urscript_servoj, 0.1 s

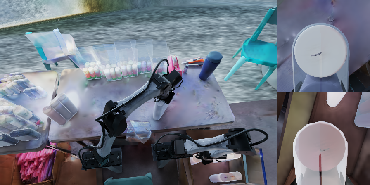R joints -99 140 28 35 -5 -19, -20 -441 -188, 5 -24 -97, -98 -19 -1, 47. L joints -57 118 116 -71 -5 -16, 264 -179 179, 24 -20 -95, -64 -77 0, 48. Camera -148 -11 941, 52 -3 -85, -10 -99 -3
servoj([-1.7192, 2.4438, 0.4821, 0.6105, -0.0793, -0.3324]) # right
rq_move(124) # right
servoj([-1.0000, 2.0655, 2.0233, -1.2382, -0.0887, -0.2840]) # left
rq_move(121) # left

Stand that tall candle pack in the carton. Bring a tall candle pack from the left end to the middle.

servoj([-1.6761, 2.5952, 0.4944, 0.6748, -0.0437, -0.2841]) # right
rq_move(247) # right
servoj([-0.9966, 2.0451, 2.0018, -1.2246, -0.0844, -0.2818]) # left
rq_move(240) # left
